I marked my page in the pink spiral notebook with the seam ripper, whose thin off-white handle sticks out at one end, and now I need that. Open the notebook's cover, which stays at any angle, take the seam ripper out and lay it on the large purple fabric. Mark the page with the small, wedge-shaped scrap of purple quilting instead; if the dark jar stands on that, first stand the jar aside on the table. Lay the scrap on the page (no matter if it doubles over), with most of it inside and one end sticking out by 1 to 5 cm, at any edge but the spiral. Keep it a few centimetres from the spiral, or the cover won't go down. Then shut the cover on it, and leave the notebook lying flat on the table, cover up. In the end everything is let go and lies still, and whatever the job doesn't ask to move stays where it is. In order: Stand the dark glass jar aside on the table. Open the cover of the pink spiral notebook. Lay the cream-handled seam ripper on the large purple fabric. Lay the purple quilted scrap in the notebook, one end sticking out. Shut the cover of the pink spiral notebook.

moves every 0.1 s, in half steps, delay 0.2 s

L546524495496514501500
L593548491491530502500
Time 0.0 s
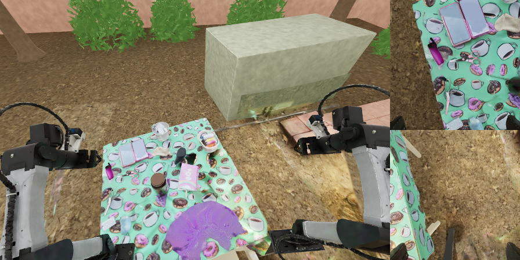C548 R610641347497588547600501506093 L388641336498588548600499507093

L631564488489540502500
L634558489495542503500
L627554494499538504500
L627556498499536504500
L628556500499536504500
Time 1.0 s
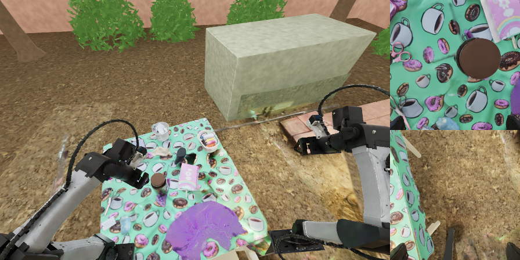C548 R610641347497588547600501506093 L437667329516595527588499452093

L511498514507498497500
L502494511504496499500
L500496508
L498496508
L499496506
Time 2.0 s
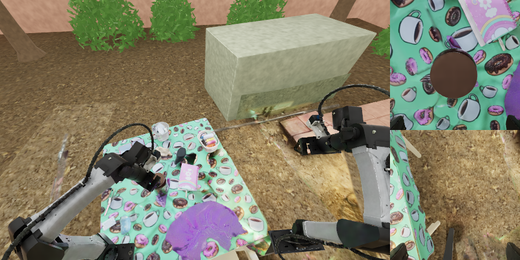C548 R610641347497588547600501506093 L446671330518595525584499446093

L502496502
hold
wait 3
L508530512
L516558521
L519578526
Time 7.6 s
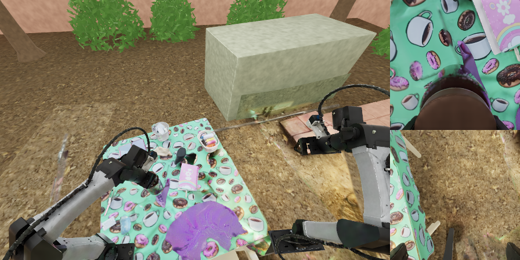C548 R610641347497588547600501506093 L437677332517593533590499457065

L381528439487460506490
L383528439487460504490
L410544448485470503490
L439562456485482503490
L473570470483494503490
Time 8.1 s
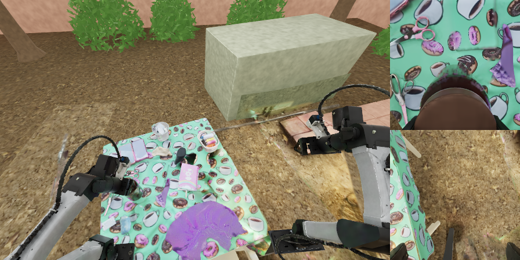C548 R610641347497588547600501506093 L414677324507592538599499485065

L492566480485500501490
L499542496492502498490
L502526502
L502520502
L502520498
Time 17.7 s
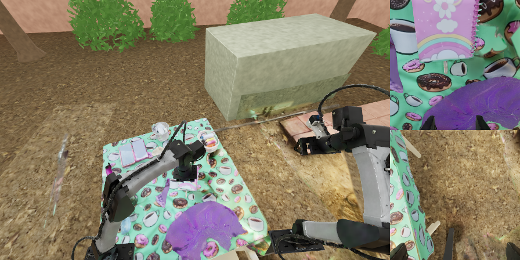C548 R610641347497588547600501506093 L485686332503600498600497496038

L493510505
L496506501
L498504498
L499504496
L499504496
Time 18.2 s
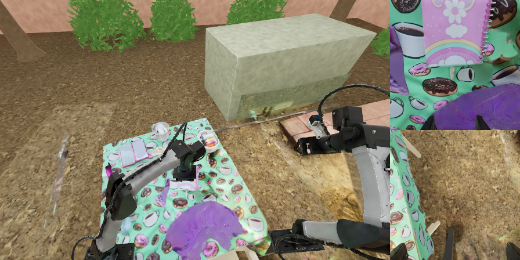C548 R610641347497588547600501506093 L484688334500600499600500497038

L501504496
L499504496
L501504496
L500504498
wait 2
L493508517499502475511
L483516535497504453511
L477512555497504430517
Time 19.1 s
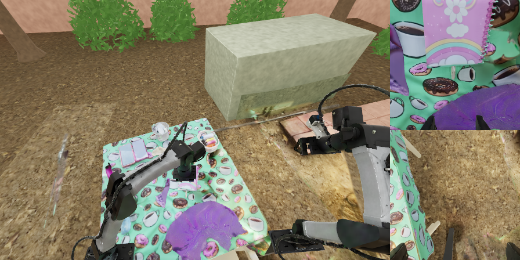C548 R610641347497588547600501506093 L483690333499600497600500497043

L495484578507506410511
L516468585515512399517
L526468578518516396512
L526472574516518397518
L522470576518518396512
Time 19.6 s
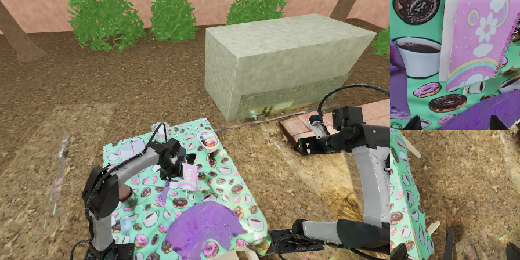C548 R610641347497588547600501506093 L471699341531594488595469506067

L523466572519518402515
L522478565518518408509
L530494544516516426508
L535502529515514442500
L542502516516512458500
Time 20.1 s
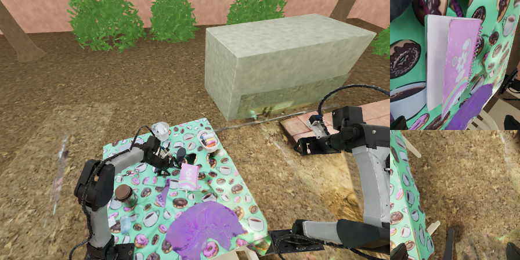C548 R610641347497588547600501506093 L468703354576564489565424506091

L544504515518510471500
L536498513516508479500
L531488508513508484500
L525480507511506486500
L519478506510506488500
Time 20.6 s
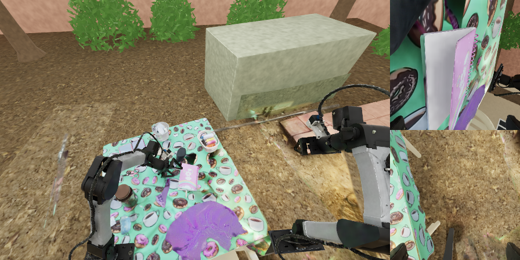C548 R610641347497588547600501506093 L471708356583555489556417503093

L519478506509504487500
L518478503509504487500
L516482503506504489500
L510486500503504493500
L506490501
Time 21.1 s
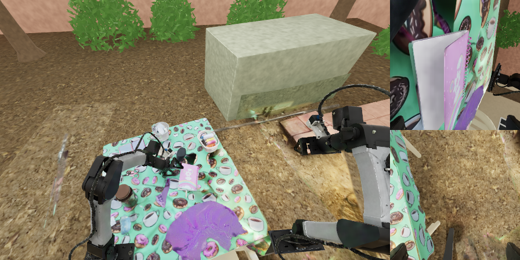C548 R610641347497588547600501506093 L473707356585552490552415500093

L502492502
L501496504
L499496504
L499496504
L499496504
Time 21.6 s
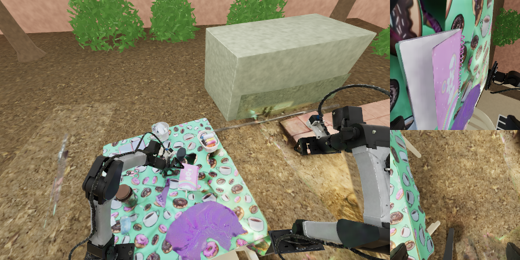C548 R610641347497588547600501506093 L474706356586550489550413499093

L499496504
hold
hold
hold
hold
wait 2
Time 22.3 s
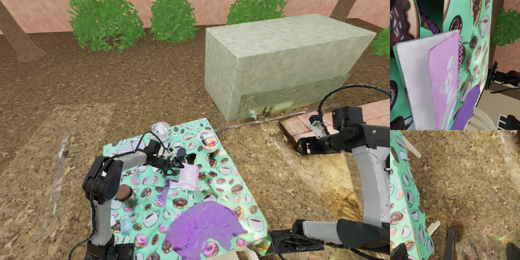C548 R610641347497588547600501506093 L474705356586550489550413498093

hold
L510500500
L521502498
L531502498
L537502497
L537504499
L534506502
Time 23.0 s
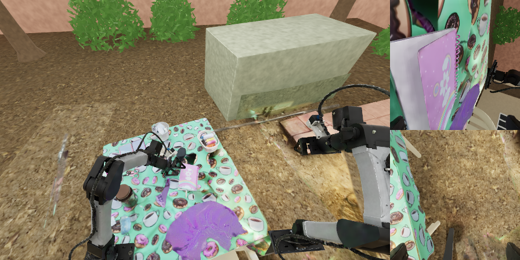C548 R610641347497588547600501506093 L477705355586549487549413497093

L534508504
L534510502501494504500
L524510505499494504500
L513512507499494504500
L509500508499494504500
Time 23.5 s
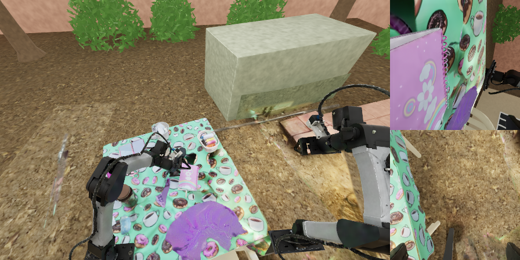C548 R610641347497588547600501506093 L484704354586549487549413496093

L511486508
L517474505
L522462504
L526454501
L526446501
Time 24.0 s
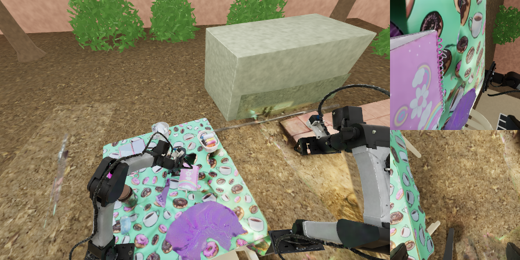C548 R610641347497588547600501506093 L487703354586550487550414497093

L533440500
L535438501
L547438501
L555440498
L568448497
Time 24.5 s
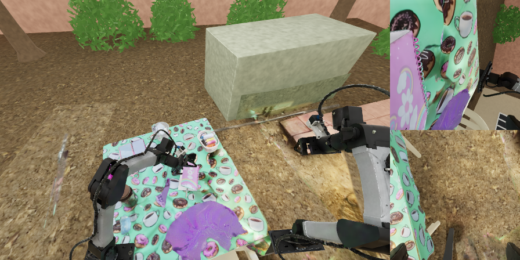C548 R610641347497588547600501506093 L492698354585551486551414498093

L578456497502494498500
L582476497502494498500
L585492502502492498500
L576516508502492500500
L565534510500490502500
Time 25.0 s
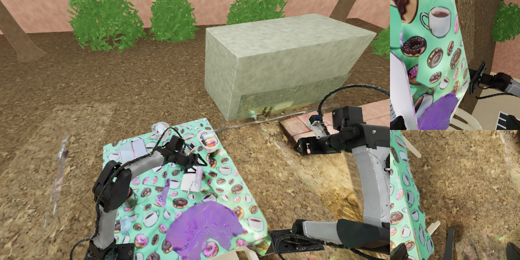C548 R610641347497588547600501506093 L506690351585550485550414496093

L540530514500490502500
L521518516502490500500
L475478524504492499500
L436446526504492499500
L416438514506494509495
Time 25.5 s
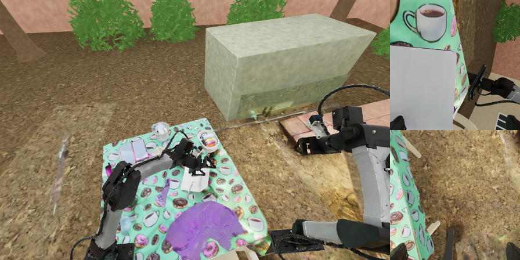C548 R610641347497588547600501506093 L515694349585551485551414498093

L403428506507494518495
L416446480507498536488
L430476464508498552491
L440502454508498567484
L439516446508496577489
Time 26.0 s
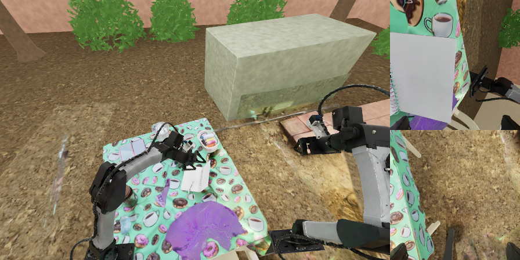C548 R610641347497588547600501506093 L501685352580559489559419498082

L435520445509494581484
L431518448510492583489
L424516453510492585483
L421514456512490586489
L420520458510488587484
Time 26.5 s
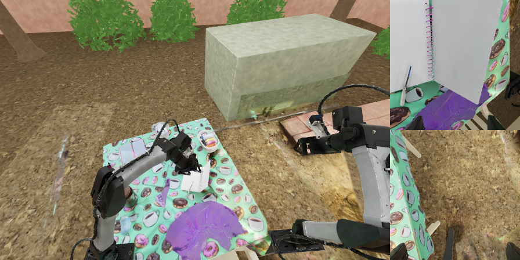C548 R610641347497588547600501506093 L494687341545589492589454493054

L417536456507486593489
L426540470502486574494
L438530484502486551500
L447516498502488531500
L462508507504488519500
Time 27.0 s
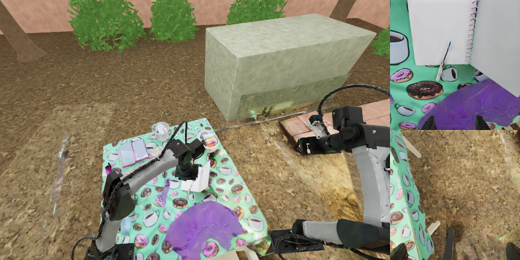C548 R610641347497588547600501506093 L488688334510599496599489491038

L472506507503490515500
L477506506504492513500
L481506504502494511500
L487506504501496506500
L491506502
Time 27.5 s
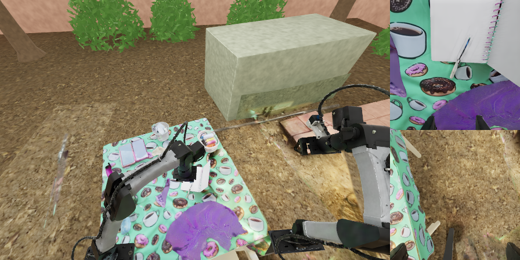C548 R610641347497588547600501506093 L484689333502600498600498494038

L496506501
L498506500
L500506498
L500506498
L500506498
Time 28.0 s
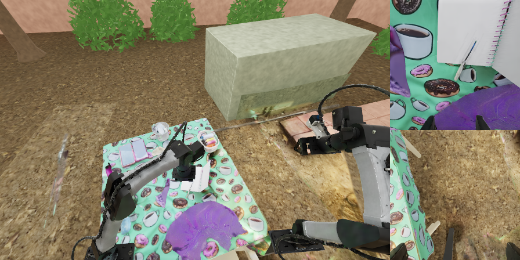C548 R610641347497588547600501506093 L483689334500600499600500496038

L500504498
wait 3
L507532497500520500500
L511562498500538500500
L518584499500556498500
L531586508503566493500
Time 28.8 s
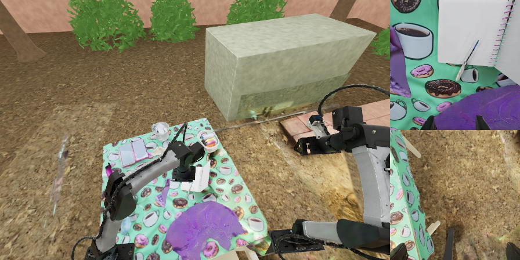C548 R610641347497588547600501506093 L481694333497600496600503491038

L536582513506562489500
L538578513506556489500
L537566511508540489500
L535558511508528489500
L529542508508518489500
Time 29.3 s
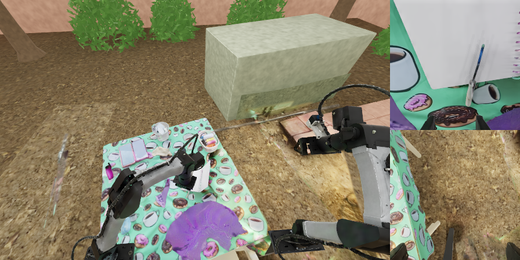C548 R610641347497588547600501506093 L482710333495600495593503463038

L527530509508512491500
L525514509506508491500
L523504506505508493500
L520500504505506493500
L518498501503506494500
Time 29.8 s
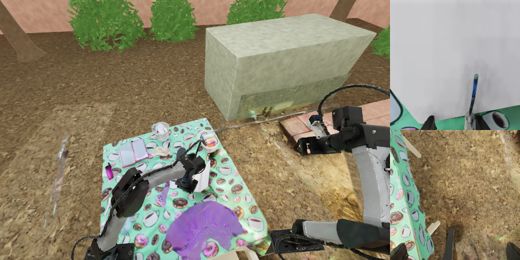C548 R610641347497588547600501506093 L483718333497600496590501457038

L516498501503506494500
L516498501503506494500
L516498501503506494462
L516498501503504494462
L512500502503502496483
L506500503502500498494
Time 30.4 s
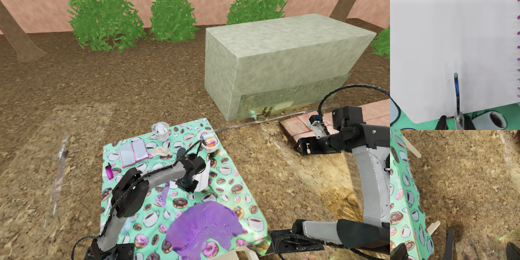C548 R610641347497588547600501506093 L484718333497600496589501455012

L506500503502500498494
L506500503502500498494
L506476503
L506454503
L506432503
L502414502
L492426498
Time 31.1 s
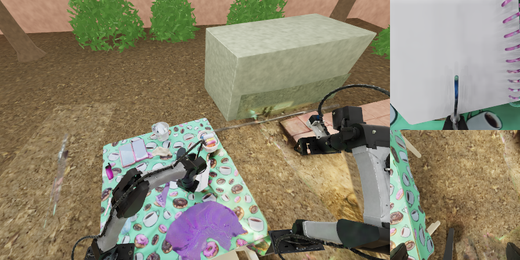C548 R610641347497588547600501506093 L486717334499600498589500454007

L483444493
L481456490
L483460491
L487460495
L487460495
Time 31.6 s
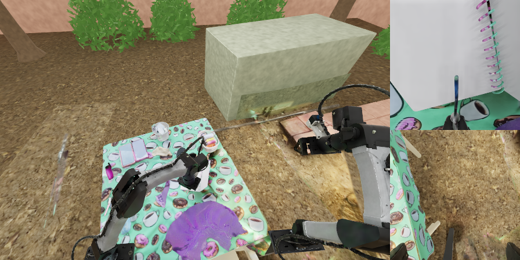C548 R610641347497588547600501506093 L487712334499600498589500454007

L490462498
L492470498
L494486501
L494500499
L496508501
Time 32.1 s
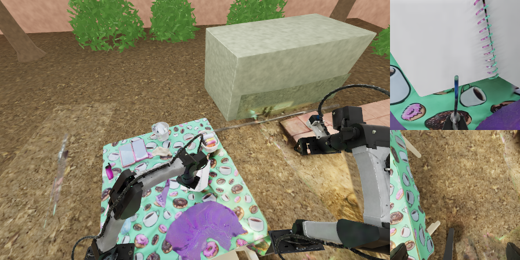C548 R610641347497588547600501506093 L486706334500600499589500454007

L498508502
L500506502
L502506502
L502506500
L500506502
L500506502
L500506502
L500506500
L502506500
L500506500
L500506502
L500506502
L500506500
L500506500
L498506500
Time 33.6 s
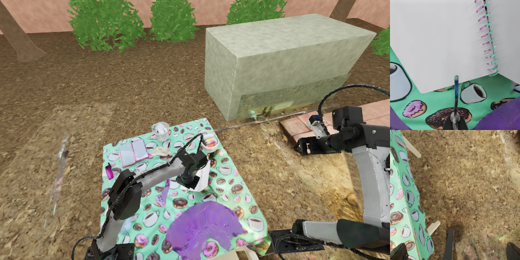C548 R610641347497588547600501506093 L486706334499600499589500454007

L502506456506510491494
L509504412512522480495
L512494376515532476495
L539466373521538467495
L554458386515538472495
L544470386506536489495
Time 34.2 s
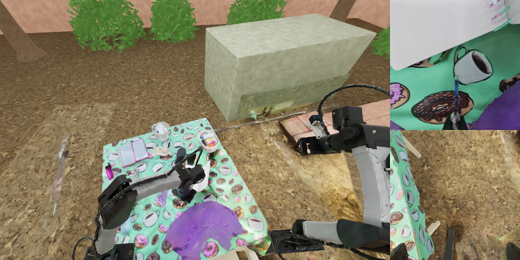C548 R610641347497588547600501506093 L483710315501600500582499442007

L531488390497532506495
L513500392493528517495
L500524427493516517495
L496546458493508513495
L491548484497502507495
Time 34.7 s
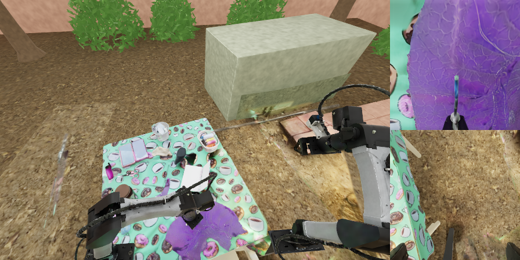C548 R610641347497588547600501506093 L491709293502600500566499425007

L491542492
L495524495
L500512498
L498506498498498500521
L494506497498498502521
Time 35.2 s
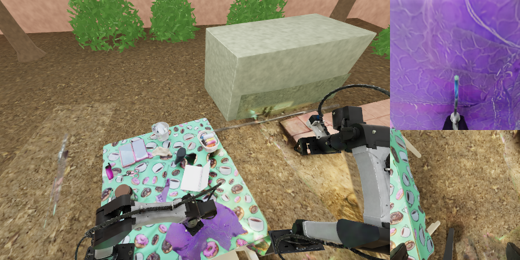C548 R610641347497588547600501506093 L490715292498600499565500424007

L493506497498498502516
L493504495
L495504495
L497502495
L494466501498498500500
